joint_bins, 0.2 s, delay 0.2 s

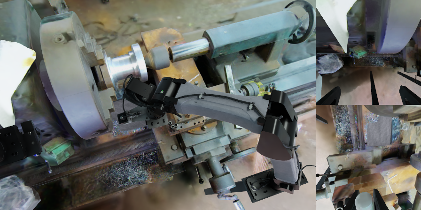R joints 49 123 106 -59 9 -41, 331 33 215, 26 9 -96, 97 -4 25, 22. L joints 13 77 99 -84 7 11, 276 358 437, 47 -1 -88, 2 -100 2, 92. Camera 67 93 893, 39 -12 -91, -30 -95 0

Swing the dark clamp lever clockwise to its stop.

119 142 151 115 125 153 39 128 128 128 128 128 128 255
